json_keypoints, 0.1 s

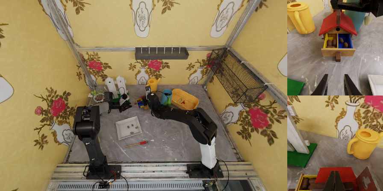R 488 42 154, 90 31 -32, 32 -95 0, 0. L 442 174 87, 31 -85 -42, -94 -34 -1, 25. Camera -59 61 802, 64 0 -77, -1 -100 -1
{"right": {"points": [380.2, 4.9, 192.6, 484.5, 51.0, 154.0, 490.9, 32.1, 153.9]}, "left": {"points": [404.3, 276.3, 136.8, 420.6, 166.3, 86.4, 463.0, 181.6, 87.0]}}

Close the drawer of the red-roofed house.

{"right": {"points": [376.2, 2.6, 174.3, 476.9, 46.7, 125.0, 483.5, 27.9, 125.7]}, "left": {"points": [404.5, 265.9, 131.9, 420.2, 155.6, 82.3, 461.4, 170.2, 82.2]}}
